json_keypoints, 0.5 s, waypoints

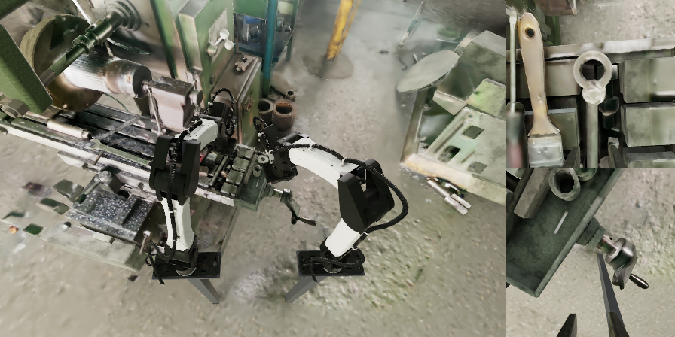R 269 -65 85, 16 3 -99, 26 -96 1, 24. L 413 120 54, 30 -13 -95, -40 -91 -1, 22. Camera -194 47 901, 53 -3 -85, -2 -100 3
{"right": {"points": [250.0, -68.8, 203.7, 262.8, -43.8, 85.0, 274.5, -86.6, 85.5]}, "left": {"points": [376.8, 135.0, 167.9, 404.4, 100.7, 54.3, 421.4, 138.9, 54.6]}}

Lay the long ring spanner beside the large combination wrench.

{"right": {"points": [250.0, -68.8, 203.7, 262.7, -43.5, 84.9, 274.6, -87.0, 85.5]}, "left": {"points": [380.8, 133.1, 116.5, 408.5, 99.2, 2.8, 425.1, 137.2, 3.1]}}
